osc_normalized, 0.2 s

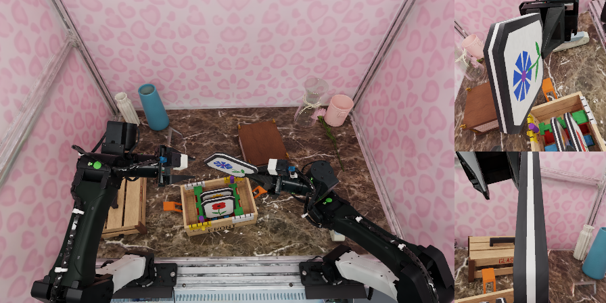R 212 -35 308, 23 97 7, 95 -24 18, 12. L 201 125 360, 17 -89 -42, -93 0 -38, 43. Camera -136 20 940, 55 1 -83, -1 -100 -2

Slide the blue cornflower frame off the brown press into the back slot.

[-0.131, -0.005, 0.032, 0.047, -0.138, 0.053, 1.00, -0.161, -0.016, 0.076, -0.040, -0.095, -0.084, 0.05]
